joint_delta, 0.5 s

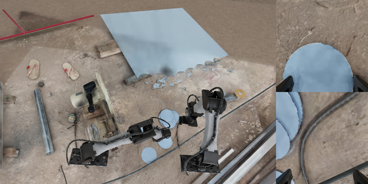R joints -5 151 63 -3 0 0, 312 -338 72, -2 0 -100, -8 -100 0, 92. L joints -66 180 116 -28 -36 -82, 264 -48 20, 52 26 -81, 30 -95 -12, 92. Camera -111 44 1224, 52 1 -85, 5 -100 2

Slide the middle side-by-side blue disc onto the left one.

R500500500500500500501 L528607756243575390501
